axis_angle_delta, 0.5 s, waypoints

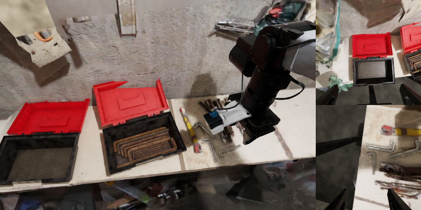R 282 -230 123, -18 1 -98, 95 27 -17, 60. L 277 347 300, 47 -2 -88, -2 -100 2, 95. Camera 60 -13 555, 58 -1 -81, -2 -100 1

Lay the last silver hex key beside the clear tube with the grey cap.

right position: 0.1 0.1 0.3; rotation: 0.42 -0.88 0.23 0.3; gripper: 6.1
left position: 0.0 0.0 0.0
